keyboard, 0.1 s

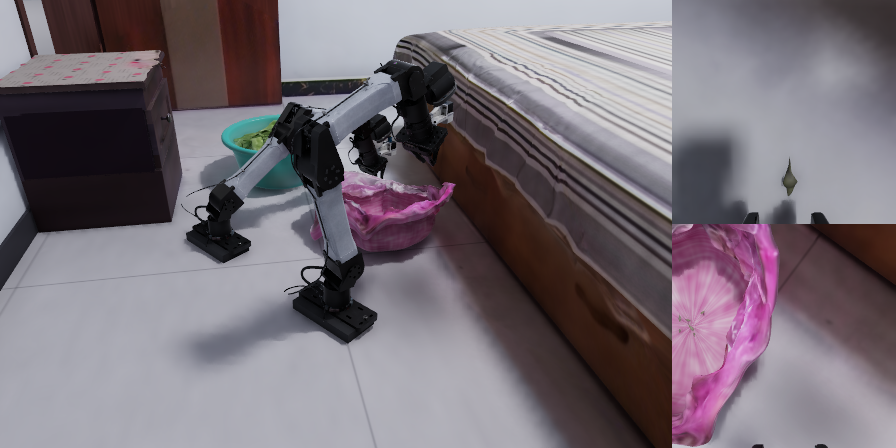R 218 473 1122, 32 88 36, 73 1 -68, 23. L 144 753 1614, 31 92 25, 65 -1 -76, 24. Camera 797, 0 50 87, 100 0 0

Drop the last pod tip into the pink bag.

L> r1
